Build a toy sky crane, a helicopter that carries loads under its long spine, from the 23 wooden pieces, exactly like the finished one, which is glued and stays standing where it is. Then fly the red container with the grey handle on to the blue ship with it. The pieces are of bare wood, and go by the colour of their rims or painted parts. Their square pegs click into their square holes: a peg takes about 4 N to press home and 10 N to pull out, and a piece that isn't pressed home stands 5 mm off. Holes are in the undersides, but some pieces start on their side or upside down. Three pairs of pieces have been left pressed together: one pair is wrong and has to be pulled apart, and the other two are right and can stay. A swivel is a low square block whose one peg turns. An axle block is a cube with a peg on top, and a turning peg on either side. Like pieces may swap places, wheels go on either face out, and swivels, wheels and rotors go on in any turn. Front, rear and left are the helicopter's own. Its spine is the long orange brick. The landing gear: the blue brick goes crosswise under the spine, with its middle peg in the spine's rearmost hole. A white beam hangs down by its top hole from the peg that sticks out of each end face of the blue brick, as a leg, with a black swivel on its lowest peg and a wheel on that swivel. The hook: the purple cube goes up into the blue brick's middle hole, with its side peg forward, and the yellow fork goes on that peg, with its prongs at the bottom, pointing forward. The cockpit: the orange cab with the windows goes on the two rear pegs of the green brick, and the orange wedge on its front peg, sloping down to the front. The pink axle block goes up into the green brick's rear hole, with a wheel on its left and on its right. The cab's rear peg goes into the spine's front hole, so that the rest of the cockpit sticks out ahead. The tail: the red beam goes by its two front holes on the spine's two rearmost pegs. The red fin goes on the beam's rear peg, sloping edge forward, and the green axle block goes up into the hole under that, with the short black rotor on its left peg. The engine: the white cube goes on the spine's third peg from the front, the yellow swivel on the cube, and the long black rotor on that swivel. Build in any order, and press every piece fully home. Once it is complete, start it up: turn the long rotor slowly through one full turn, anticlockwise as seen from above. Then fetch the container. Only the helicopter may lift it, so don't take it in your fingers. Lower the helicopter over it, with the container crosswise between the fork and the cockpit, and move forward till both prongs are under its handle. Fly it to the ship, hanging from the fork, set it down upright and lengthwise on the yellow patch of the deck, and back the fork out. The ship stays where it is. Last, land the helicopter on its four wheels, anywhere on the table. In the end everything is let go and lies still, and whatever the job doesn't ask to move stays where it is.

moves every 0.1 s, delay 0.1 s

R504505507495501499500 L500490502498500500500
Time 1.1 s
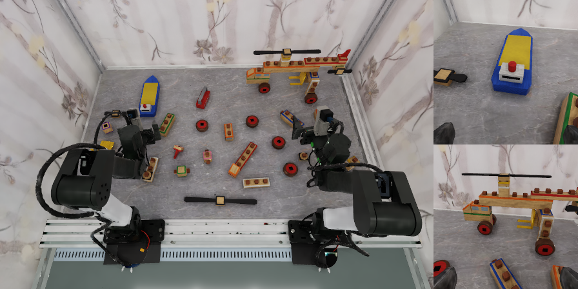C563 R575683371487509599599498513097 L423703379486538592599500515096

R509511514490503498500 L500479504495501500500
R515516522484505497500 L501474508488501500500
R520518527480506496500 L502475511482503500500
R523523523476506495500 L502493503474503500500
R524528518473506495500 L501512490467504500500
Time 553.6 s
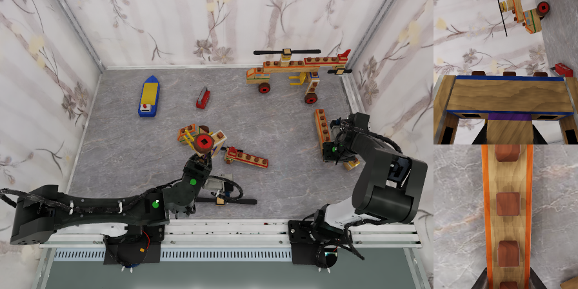C563 R601718347503596527600497497031 L490664329539504592480598504031

R492461505503500502490 L512462483499521481490
R485452511507501504490 L510462481500521481490
R475452520512501507490 L508468484500517484490
R467457523514503511490 L506476487500514488490
R462463524515504514490 L505481490500511490490
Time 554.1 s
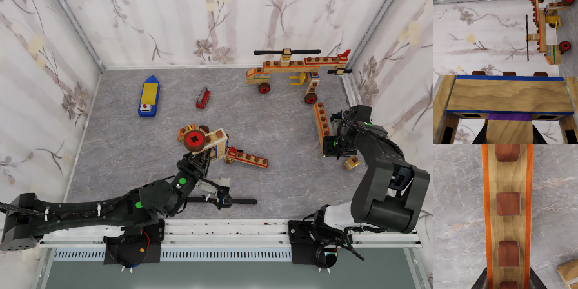C563 R595707350499595530600501499031 L493652324557494582501600506031

R471470520512504511490 L504485493500508493490
R471467521513504512490 L502488495500505494490
R469463522514504514490 L501490497499504495490
R462457525516503516490 L500490498499503495490
R469459523516502513490 L500491498499502495490
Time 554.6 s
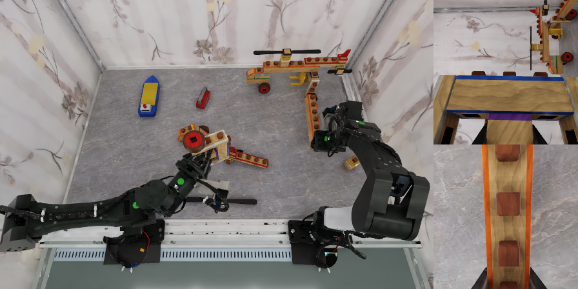C563 R583702353487592536599515496031 L494651322561493579503600506031

R468458522515502514490 L500490499500502495490
R466456521515502515490 L499491499500502496490
R460452521516501517490 L499493499500501497490
R468455520516500515490 L500495499
R468453518515500516490
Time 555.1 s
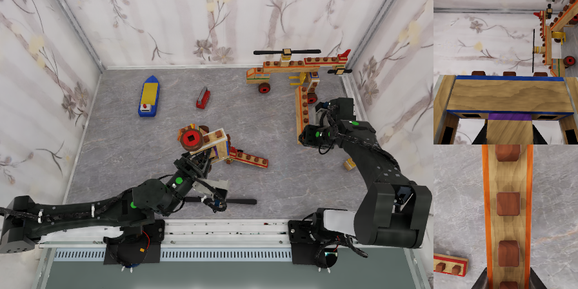C563 R570695355474587543595530497031 L493648322562491578508600506031

R466451516514500517490
R458447514515499519490 L501502500
R466451514515499516490 L501502500
R466449511514498517490
R465449508512498518490
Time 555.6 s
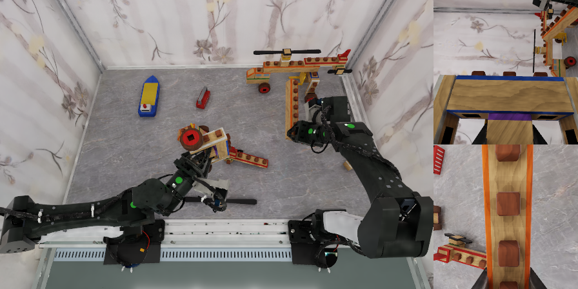C563 R559687355461580546589545498031 L493648322562491578508600506031

R459445505512496520490
R467448507513497517490
R468446505512496517490
R466444501511496518490
R460441497511494520490
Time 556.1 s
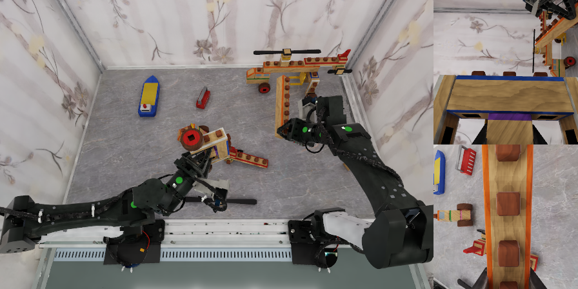C563 R549681352449573546582557500031 L494648322562491578507600506031

R468446499512495518490
R470445496511495518490
R470444493510494519490
R464441487509492521490
R471445492510493517490
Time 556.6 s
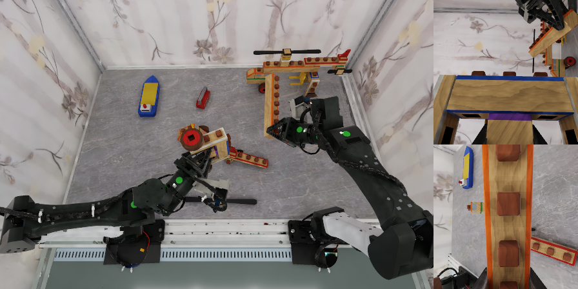C563 R538673347436564542571570503031 L494648322562491578507600506031

R473444490509493518490
R473443487508492518490
R469439480507490520490
R468436474507489521490
R470435472506488522490
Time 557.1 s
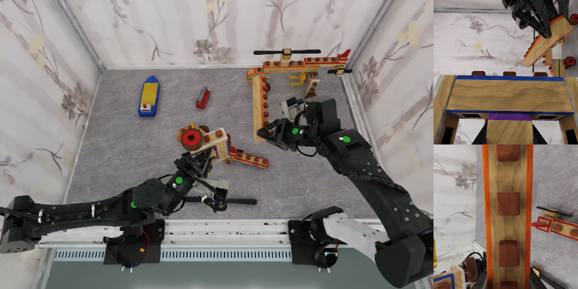C563 R528664340424555534560580505031 L494648322562491578507600506031

R474437472506489521490
R481446481507491517490
R484449482507492516490
R486451483507492515490
R487451482508492514490
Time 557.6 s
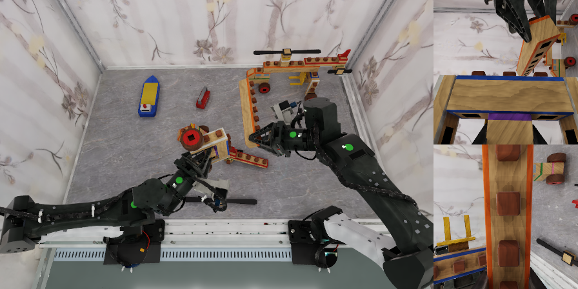C563 R521656331414545524547588504031 L494648322562491578508600506031

R488452483509492514490
R490454486510494513490
R490459490510495511490
R489463493511496510490
R488466496511496509490
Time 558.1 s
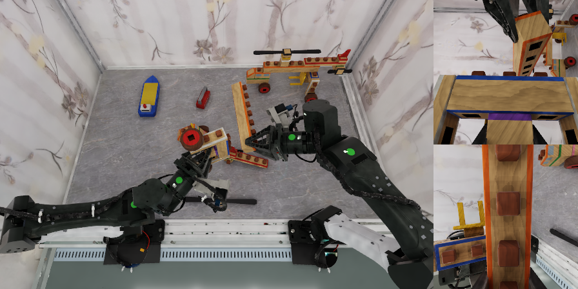C563 R517652326410540517541591503031 L494648322562491578508600506031

R488467498511497509490
R489469500511498509490
R490471502511499508490
R493473504511500508490
R495474505511500507490
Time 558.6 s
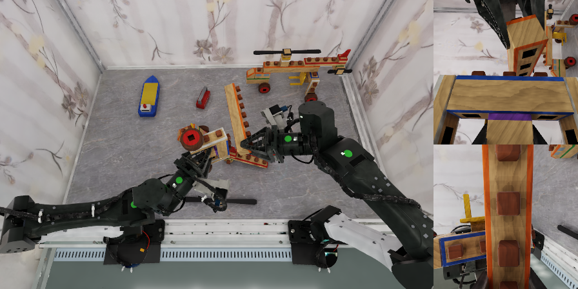C563 R514650323408537514538592504031 L494648322562491578508600506031

R496475505511500507490
R497476504510500506490
R497476504510500506490
R497477504510500506490
R497477503510500506490
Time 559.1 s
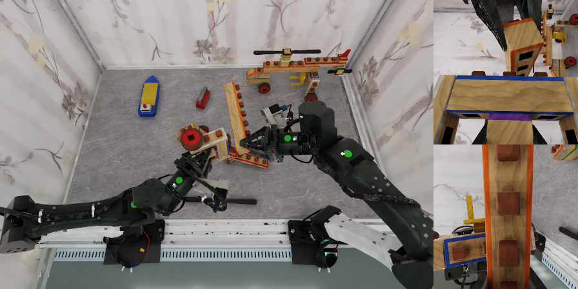C563 R513649324408536515537593506031 L494648322562491578508600506031

R498479502508500505490
R499483501507500504490
R500487501505500503490
R500492500503500502490
R500497500
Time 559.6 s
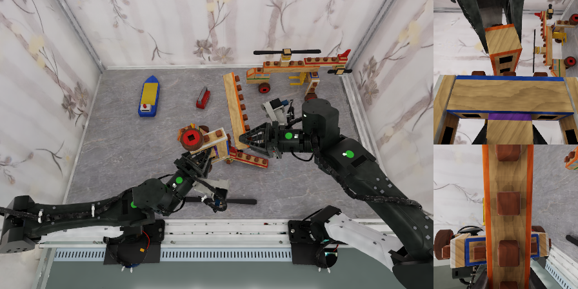C563 R512644325407531518533593513031 L494648322562491578508600506031

hold
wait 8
R498502500
R495502500
R495502501
R494502502
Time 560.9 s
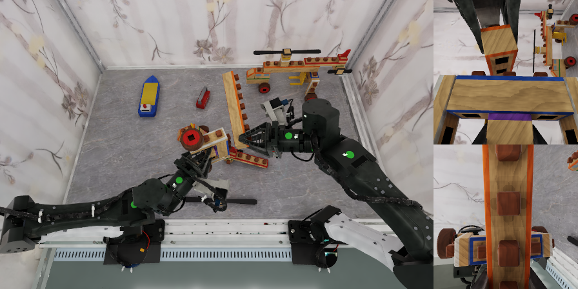C563 R512644324406530517533593514031 L494648322562491578508600506031

R494503504499502500490
R493504505
R493504505
R494505506
R496505505
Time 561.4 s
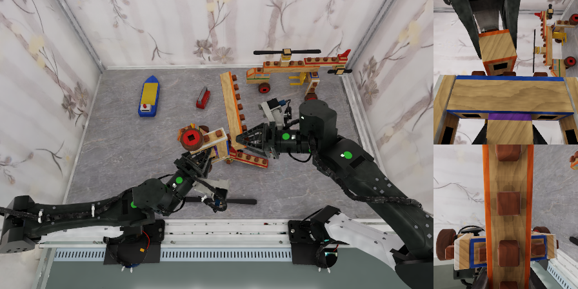C563 R510644324406530518533594513031 L494648322562491578508600506031

R497505504
R498505504
R498505504
R498505503
R498505503
